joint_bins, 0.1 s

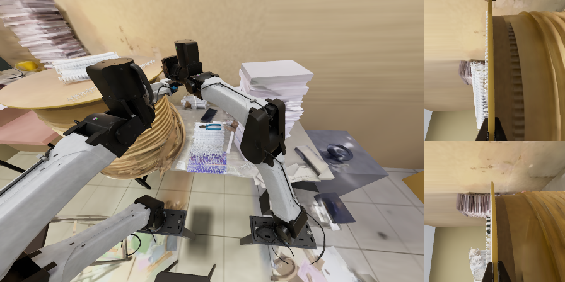R joints 43 129 131 -3 -7 90, 477 240 402, 64 77 -2, -2 0 -100, 6. L joints -16 51 55 -7 -49 88, 301 276 405, 84 54 -3, -3 0 -100, 6. Camera -66 -4 566, 66 8 -74, 7 -100 -3

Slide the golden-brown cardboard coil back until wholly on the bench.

128 129 130 127 127 128 0 128 129 129 127 127 128 0
